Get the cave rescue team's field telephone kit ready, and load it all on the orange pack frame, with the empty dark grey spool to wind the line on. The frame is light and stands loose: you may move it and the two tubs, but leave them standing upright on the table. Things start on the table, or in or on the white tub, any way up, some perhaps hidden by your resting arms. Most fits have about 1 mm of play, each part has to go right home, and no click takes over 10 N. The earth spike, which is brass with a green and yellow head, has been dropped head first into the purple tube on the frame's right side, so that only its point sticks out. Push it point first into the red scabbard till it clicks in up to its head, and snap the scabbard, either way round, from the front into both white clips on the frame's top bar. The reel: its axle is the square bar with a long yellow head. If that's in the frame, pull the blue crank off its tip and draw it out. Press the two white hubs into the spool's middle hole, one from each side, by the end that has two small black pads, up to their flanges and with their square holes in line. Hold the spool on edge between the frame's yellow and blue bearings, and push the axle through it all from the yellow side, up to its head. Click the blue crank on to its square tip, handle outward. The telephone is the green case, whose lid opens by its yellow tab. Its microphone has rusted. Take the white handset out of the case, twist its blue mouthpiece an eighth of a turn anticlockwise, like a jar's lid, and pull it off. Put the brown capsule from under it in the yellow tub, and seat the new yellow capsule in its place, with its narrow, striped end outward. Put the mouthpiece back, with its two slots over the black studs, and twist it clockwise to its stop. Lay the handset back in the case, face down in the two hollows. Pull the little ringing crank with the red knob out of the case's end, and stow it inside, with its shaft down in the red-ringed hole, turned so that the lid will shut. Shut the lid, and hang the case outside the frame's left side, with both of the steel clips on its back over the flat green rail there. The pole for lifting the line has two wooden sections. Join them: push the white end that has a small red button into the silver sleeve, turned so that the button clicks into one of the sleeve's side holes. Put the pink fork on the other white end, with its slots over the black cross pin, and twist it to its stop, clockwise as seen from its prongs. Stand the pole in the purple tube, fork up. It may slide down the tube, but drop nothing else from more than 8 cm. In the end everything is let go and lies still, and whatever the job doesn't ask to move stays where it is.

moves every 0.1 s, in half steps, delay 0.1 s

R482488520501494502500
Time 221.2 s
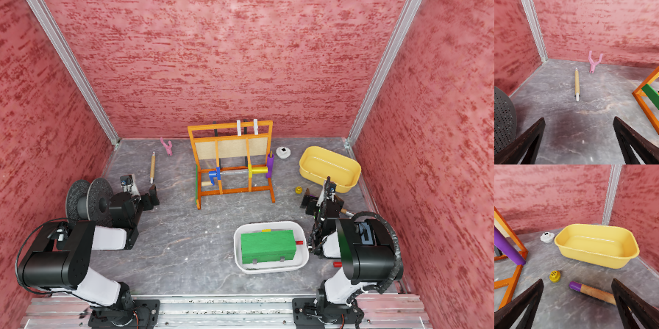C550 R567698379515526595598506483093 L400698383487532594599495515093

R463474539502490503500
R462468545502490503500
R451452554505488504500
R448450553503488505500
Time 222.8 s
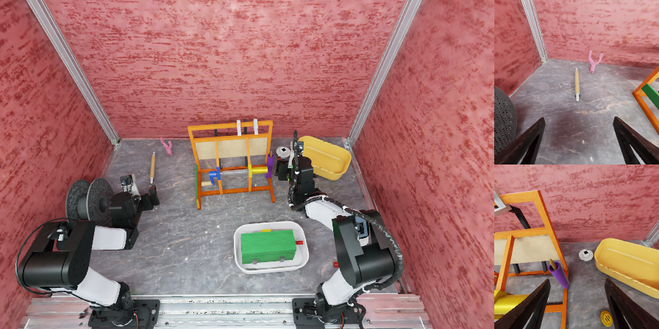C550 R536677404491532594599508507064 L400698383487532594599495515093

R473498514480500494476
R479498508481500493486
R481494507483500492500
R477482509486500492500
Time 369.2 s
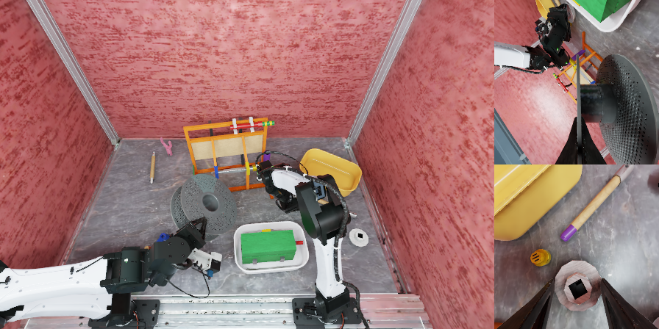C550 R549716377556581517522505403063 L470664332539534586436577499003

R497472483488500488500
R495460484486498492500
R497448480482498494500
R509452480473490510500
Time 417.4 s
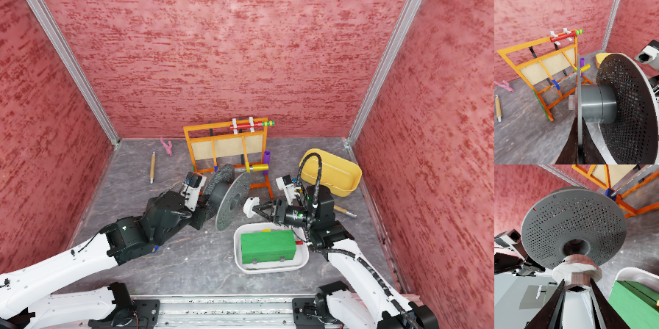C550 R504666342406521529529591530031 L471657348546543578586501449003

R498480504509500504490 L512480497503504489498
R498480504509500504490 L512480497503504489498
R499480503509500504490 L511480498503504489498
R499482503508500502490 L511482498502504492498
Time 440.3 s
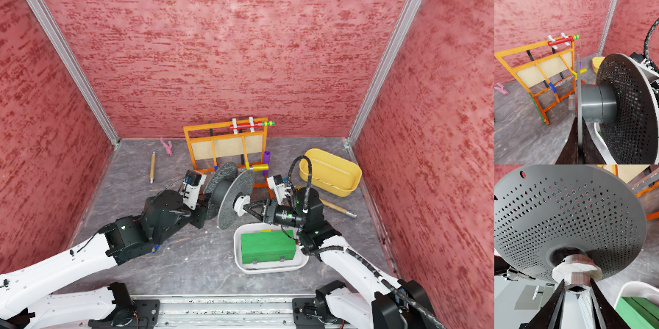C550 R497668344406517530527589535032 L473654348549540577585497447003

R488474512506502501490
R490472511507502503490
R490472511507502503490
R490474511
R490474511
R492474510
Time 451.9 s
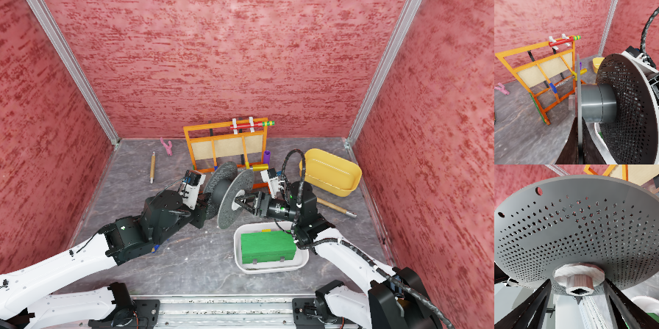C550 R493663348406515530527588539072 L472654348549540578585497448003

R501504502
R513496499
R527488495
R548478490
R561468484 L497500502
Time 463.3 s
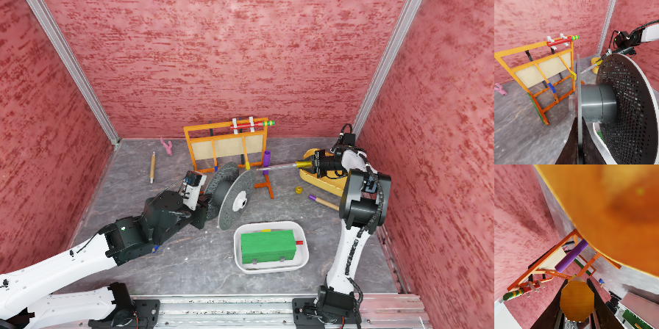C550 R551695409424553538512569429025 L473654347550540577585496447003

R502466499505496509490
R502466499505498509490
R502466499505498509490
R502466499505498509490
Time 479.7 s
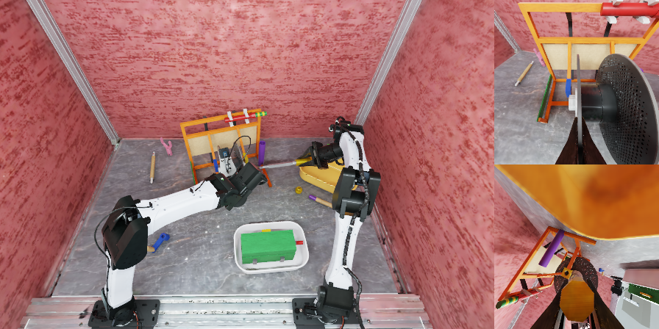C550 R550691408427567517516540410025 L481675385476550584596499528003

L498506501
L500506500
L502506499
L502506499
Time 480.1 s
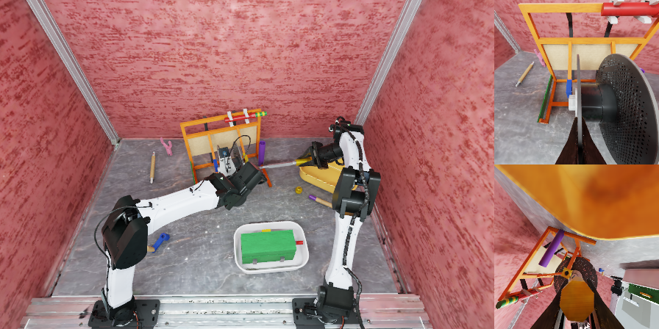C550 R550691408427567517516540410025 L480675385476549584596499528003

L503508498
L505510497496502500498
L505510497
L505510497
L503506498
L502502499
hold
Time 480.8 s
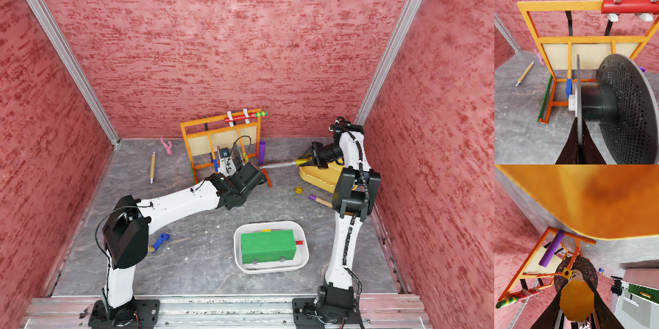C550 R550691408427567517516540410025 L480676385476550583596500528003

hold
hold
hold
hold
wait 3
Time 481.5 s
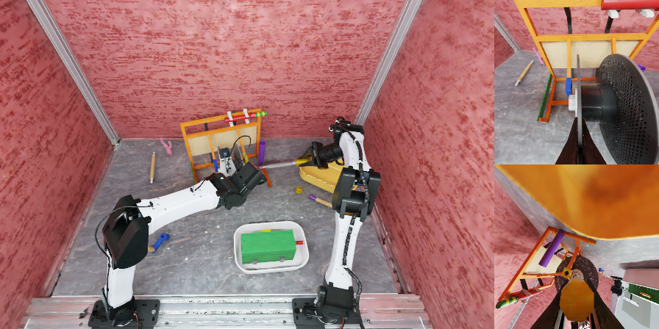C550 R550691408427567517516540410025 L480676385476551583596500527003

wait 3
L500498507
L497500514
L496500521
L496502524
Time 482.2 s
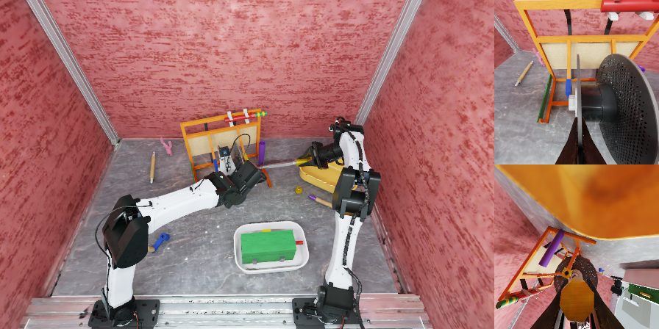C550 R550691408427567517516540410025 L480676386477551583596500527003

L498502527
L497502530
L500500526
L501498525
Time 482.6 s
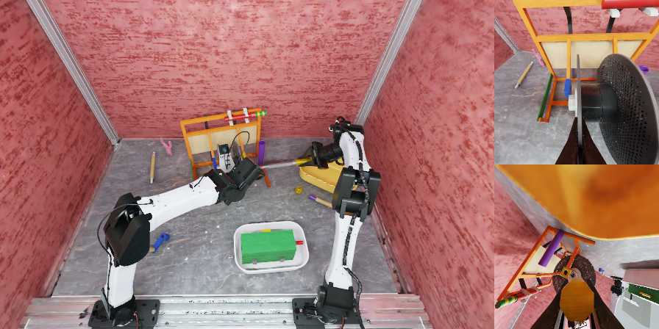C550 R550691408427567517516540410025 L479676388476552582596502527003

L501498525505500497498
L501496525506500494498
L502496527506500494498
L502496529506500494498
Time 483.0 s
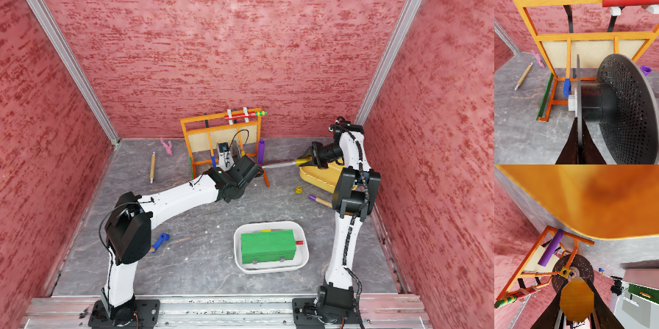C550 R550691408427567517516540410025 L479677390476552582596503527003

L503496524504500495498
L506496517
L506494510
L509496506
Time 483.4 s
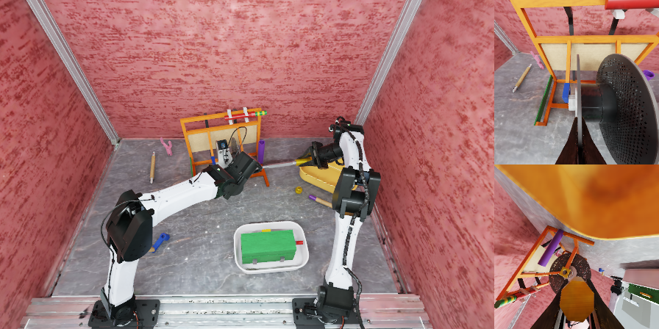C550 R550691408427567517516540410025 L478677393476552582596502527003

L508496505
L508496505
L508496505504500495498
L508496505504500495498
L508496505504500495498
L508496505504500495498
L508496505
L508496505
L507498503
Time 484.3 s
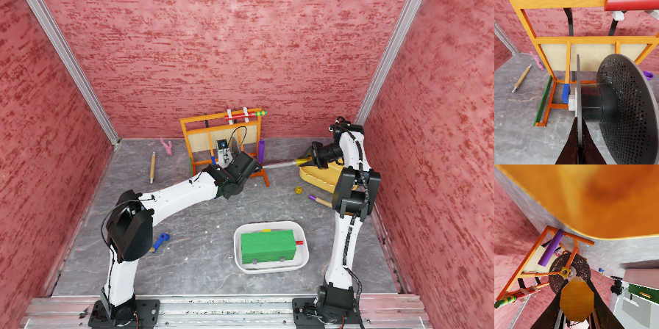C550 R550691408427567517516540410025 L478677394476552582596501527003

L506498501
L506498501
L506498501
L507498503
L507498503
L506498501
L506498501
L506498501
L506496501
L501498506503502498498
L497496511503506498498
L492498514503508498498
L491500515502508496498
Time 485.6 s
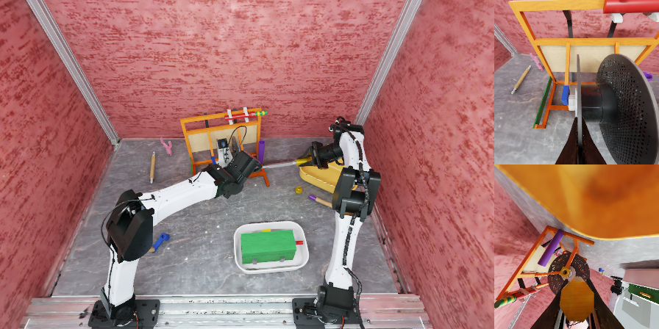C550 R550691408427567517516540410025 L478677395477551583596501527003

L489496509501510497498
L488490507501510497498
L489486502501510497498
L491480496502506496498
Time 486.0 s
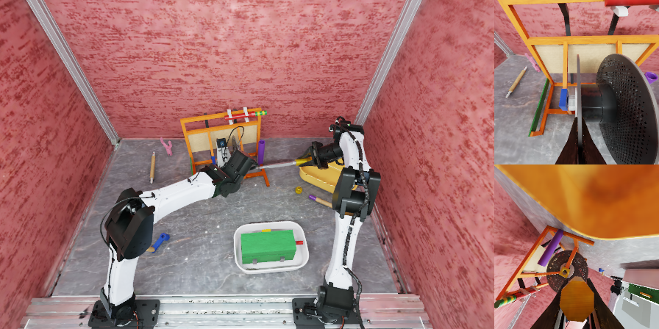C550 R550691408427567517516540410025 L477679398479551583597502524003

L493474493502504496498
L495472491504504495498
L492472491504504495498
L492472491504504495498
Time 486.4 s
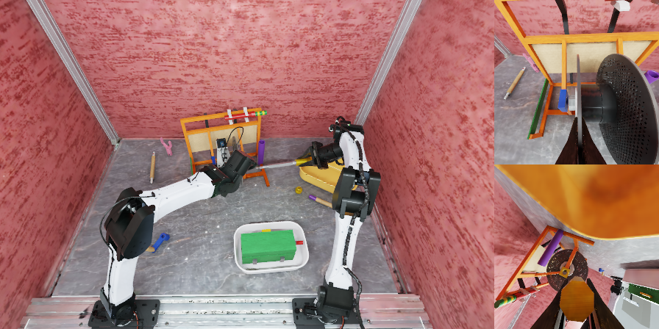C550 R550691408427567517516540410025 L477680398480552583597502522003

L492472491504502495498
L492470491501502494498
L492470491503502493498
L492470491503502493498
L492470491502502496498
L492470491501502494498
L492470491503502493498
L489464486503502493498
L487458482503504493498
L487460482503504493498
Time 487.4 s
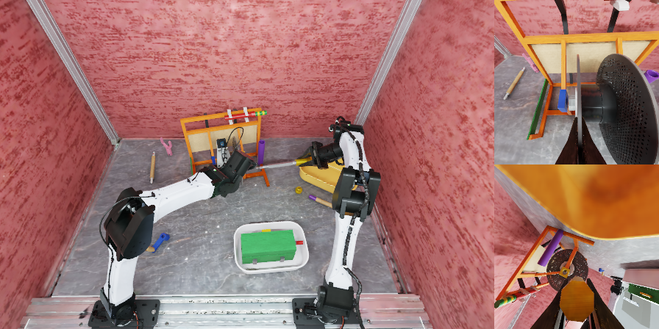C550 R550691408427567517516540410025 L477680398480552583598502522003

L488462484503504493498
L492476491
L494488494501500497498
L495492496
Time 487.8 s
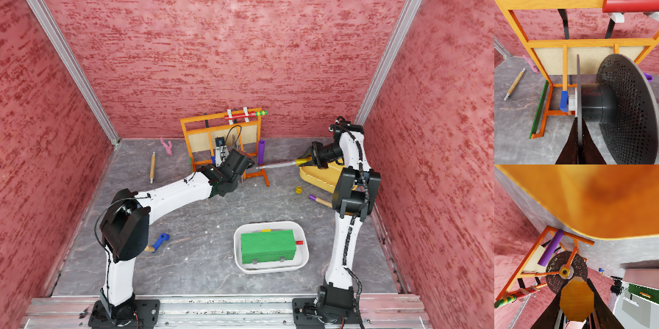C550 R550691408427567517516540410025 L477677398482551584598500521003

L495492496
L494492494
L494492494
L495492496
L495490496
L494492494
L494490494
L494492494
L494492494
L494492494
L494492494
L494492494
L495492496
L495492496
L495490496
L495490496
L495490496
L495490496
L495490496
L495492496
L495492496
L495494496
L496498498
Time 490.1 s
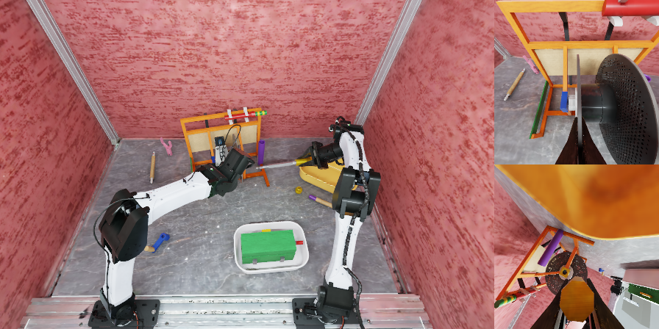C550 R550691408427567517516540410025 L477676398482551584598499521003

L496502498
L496502498
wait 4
R493500516508498502490 L500502496505500504498
R488502533518498503490 L501504494509500504498
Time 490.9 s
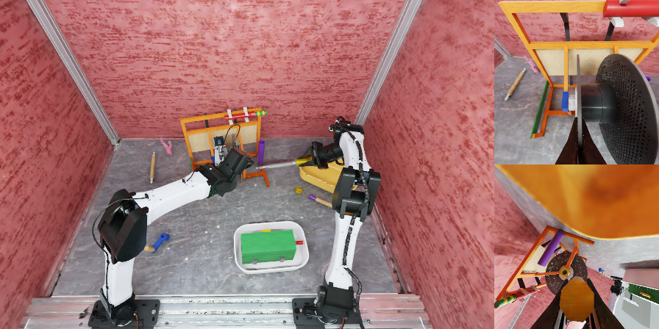C550 R550691408427567517516540410025 L476676397482551584598499521003

R481500549526496505490 L502504496515498505498
R473500559532496506490 L504502495519498507498
R469500561532494511490 L501500497522496510498
R470502558531496512490 L501494497524496509498
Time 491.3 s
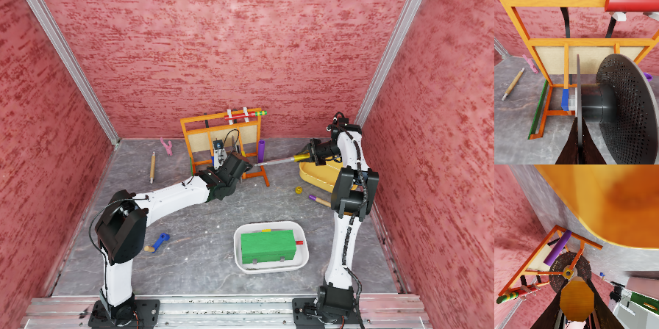C550 R548690414427565523518551416025 L476679397483548586598498520003

R476508545523496511490 L500484500521494508498
R480512540520498509490 L499478503522494505498
R481514535515496509490 L499476503521494504498
R481514530515496509490 L500478500519494505498
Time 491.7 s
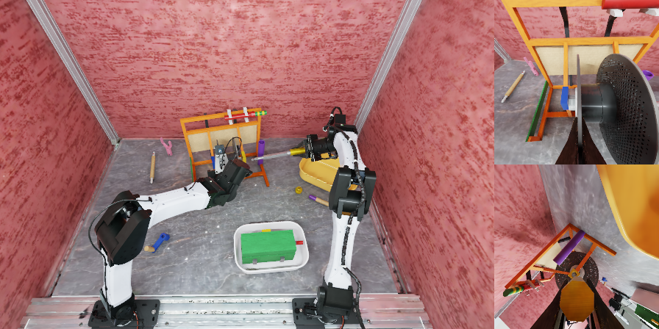C550 R545688420426560530518562424025 L476681396483543589598500519003

R482514528513496511490 L500480500519494505498
R484518524510498508490 L500480500517494504498
R489520516504498507490 L502482499519494505498
R493522511501498506490 L501482497522494505498
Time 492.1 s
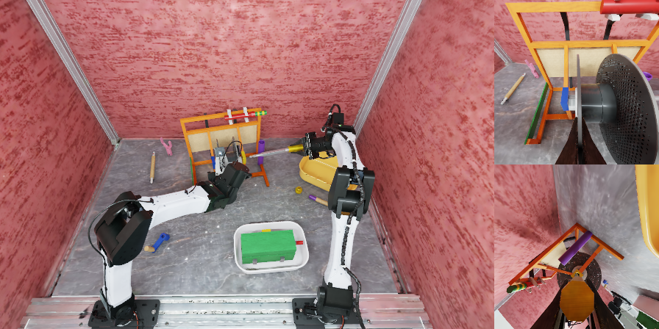C550 R543687423424556533518567428025 L476681396482539590598500519003

R494522509500498507490 L502484496525494506498
R494522509500500507490 L502486496526494505498
R495522510499500506490 L501486497526492505498
R495524508 L501486497526492505498
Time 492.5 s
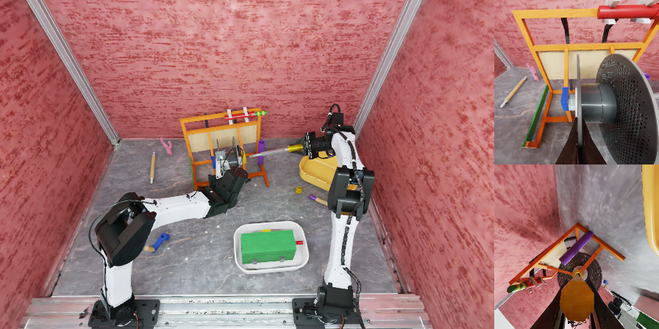C550 R543687424424556533518568429025 L476682395482532593598500519003

R495522508 L502484499524492504498
R495524508 L503486501518492503498
R495522508 L501490502513492502498
R495522508 L503498501508494502498
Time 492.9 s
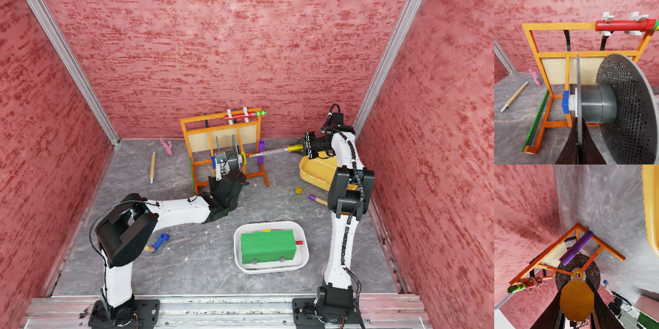C550 R543687424424556534518568429025 L476680395481524595598500519003

R495522508 L503504501505494504498
R495522508 L503506498505494504498
R495522508 L503506498505494504498
R495522508 L503506498505494504498
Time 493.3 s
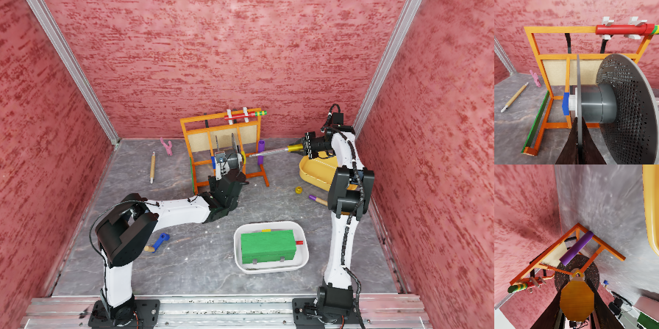C550 R543687424424555534518568429025 L476679395481523595598499520003

R496524505 L502506499505496504498
R497524502 L503506501504496502498
R498522501 L503506501504494502498
R498522501 L504506500504494502498
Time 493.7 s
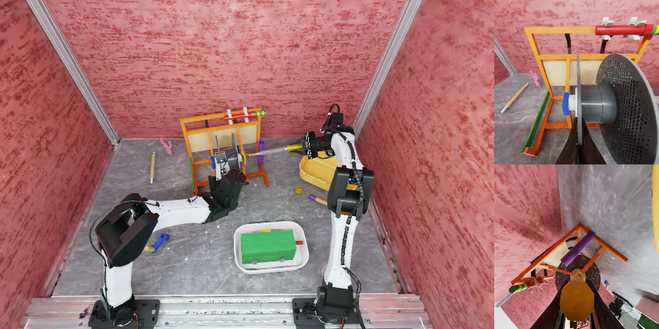C550 R543687425423554534517569429025 L476679395481523595598499520003

R497522499 L504506500504496502498
R500522500 L503506501504496502498
R499522498 L503506501504494502498
R499522498 L503508501504494502498
R499522498 L504506500504496502498
R498520501 L503508501504496502498
R500520500 L504506500504496502498
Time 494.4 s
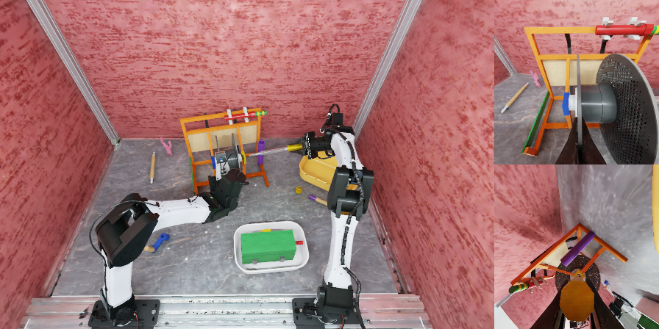C550 R543687425423554534517569429025 L476679395481523595598499520003

R500520500 L504506500504494502498
R500520500 L504508500504496502498
R493520497 L503510498504494502498
R488520496 L505512497504494502498
R488520496 L505512497504496502498
R485510495 L505512497504496502498
R486500497501502502490 L505512497504496502498
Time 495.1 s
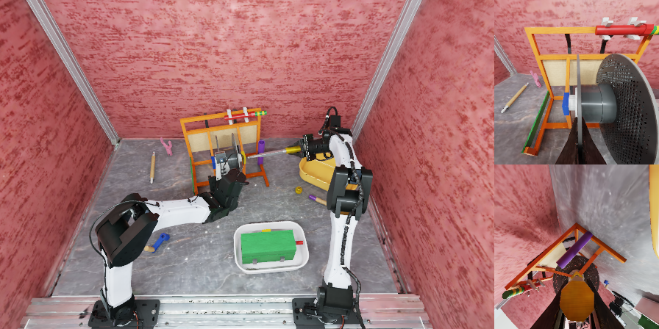C550 R541690424423554533517567428025 L476679395481523595598499520003

R492498498 L504512500504496502498
R494486499 L504514500502496503498
R498468504509500499490 L504514500502496503498
R499466503509500499490 L504516500
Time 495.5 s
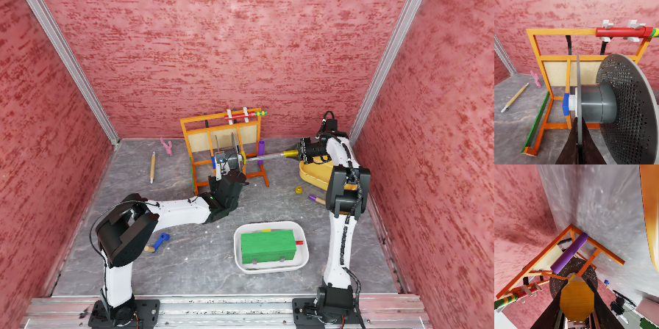C550 R540695423422555531516565425025 L476679395480522596598498520003

R500468500509500499490 L504516500
R501468502509500499490 L504516500
R500468500509500499490 L504516500
R500468500507500500490 L504516500
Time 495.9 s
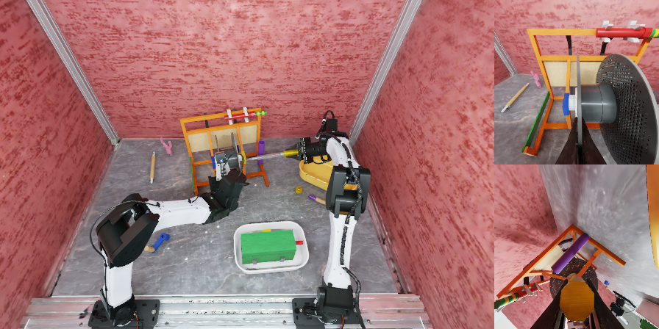C550 R540694424422554532516565426025 L476679395480522596598498521003

R499468498507500500490 L503514501
R499468498507500500490 L503508501
R499468498507500500490
R499468498506500499490
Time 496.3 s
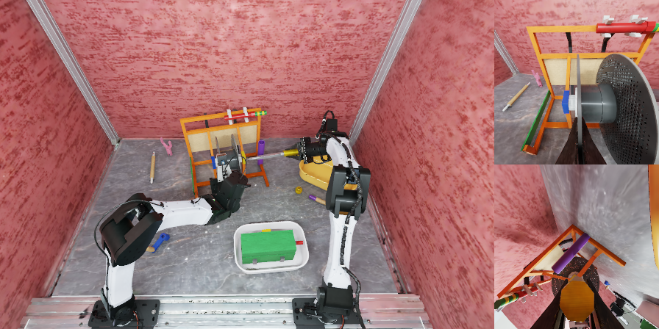C550 R540694424422554532516566426025 L476680394478521595598500522003

R501468497506500499490
R501468497507500500490
R501468497506500499490
R501468497506500499490
R501468497506500499490
R501468497506500499490
R501468497506500499490
R501468497506500499490
R501474497
R501486497
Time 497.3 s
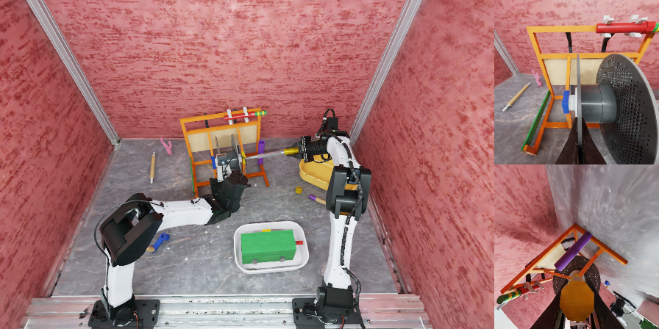C550 R540691424423554533516567428025 L476680394478521595598500522003

hold
R501510497
R501512497
R501512497
R493512497
R485512495
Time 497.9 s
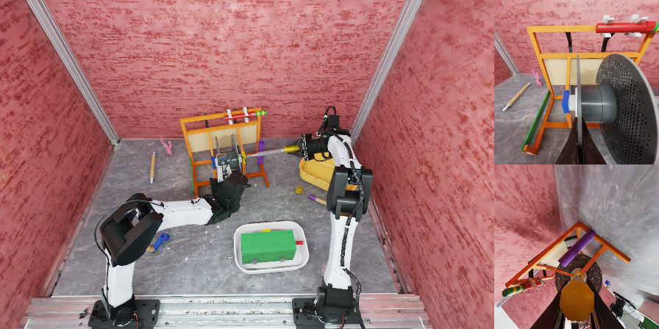C550 R540689424423553534516569429025 L476681394478521595598500522003

R480510494
R476502499
R476492503
R476494503
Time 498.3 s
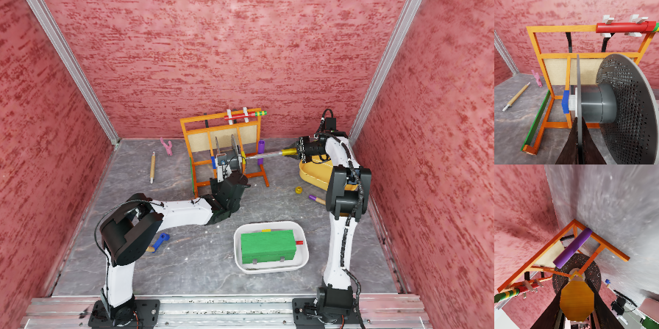C550 R537691422422554532515566427025 L476681394478521595598500522003

R478496502
R482500504
R478500502
R473500502
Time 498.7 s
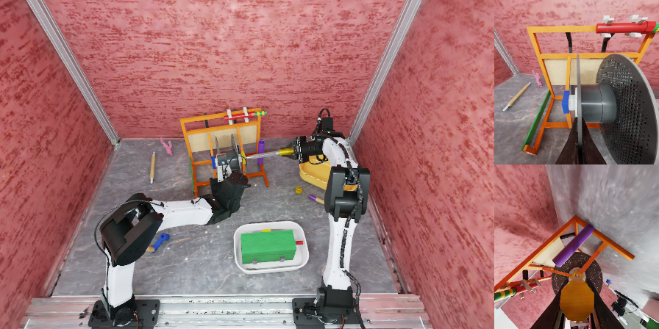C550 R534690421422553533515567427025 L476680394478521595598500522003

R479498501
R482498502
R486498504
R488498503
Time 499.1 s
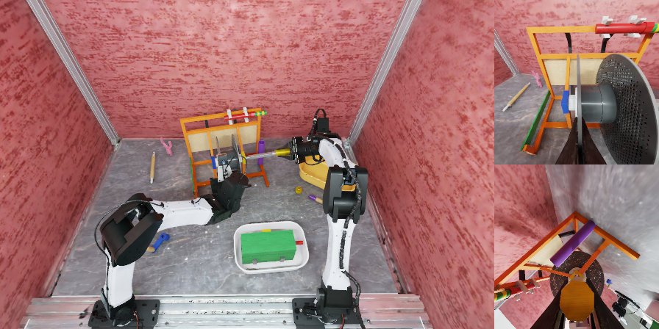C550 R530690421422553532515567427025 L477680394478521595598500522003

R485500502
R483500503
R486498504
R489498505
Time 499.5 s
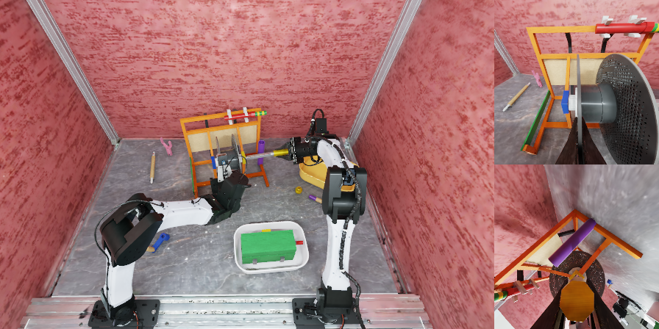C550 R529690420422553532515567427025 L477680394478521595598500522003

R490498504
R493500504
R495500503
R496498505
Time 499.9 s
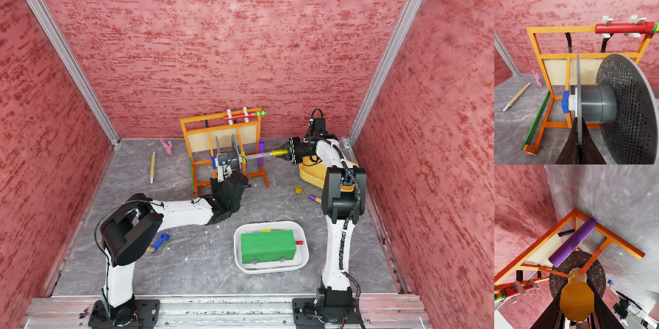C550 R528690420422554533515567427025 L477680394478521595598500522003

R498498504
R498498504
R498498504
R498498504
R499500506
R499500506
R499500506
R500500504
R488500503
R478500499
R467498497
R462498495
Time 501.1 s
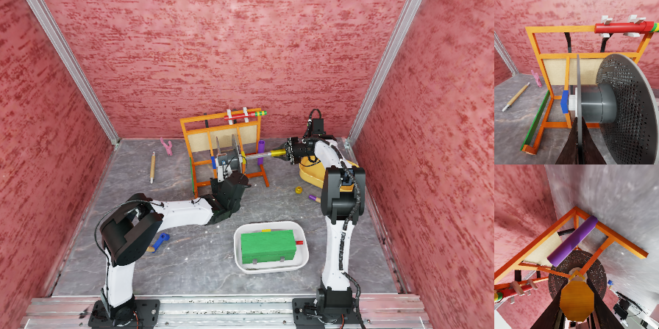C550 R526690420422553533516567428025 L477680394479521595598500522003

R473502498
R476502499
R478502499
R480502498
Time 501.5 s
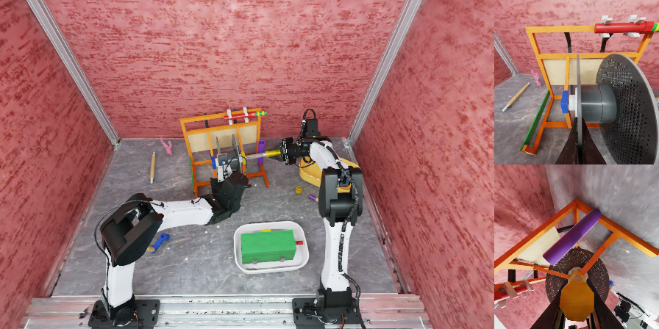C550 R521690419422554533516567428025 L477680394479521595598500522003

R486502499
R486502499
R486502499
R483502499
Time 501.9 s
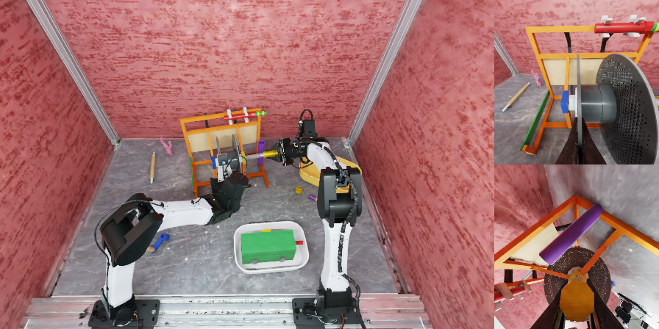C550 R518690418422554533516567428025 L477680394479521595598500522003

R480502498
R486502499
R491502501
R497502502
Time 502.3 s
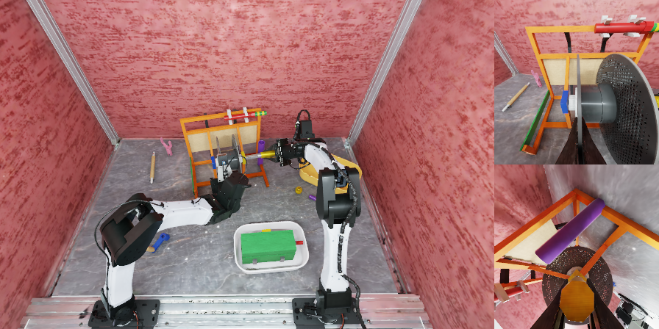C550 R516690418422554533516567428025 L477680394479521595598500522003

hold
hold
hold
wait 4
R502500503
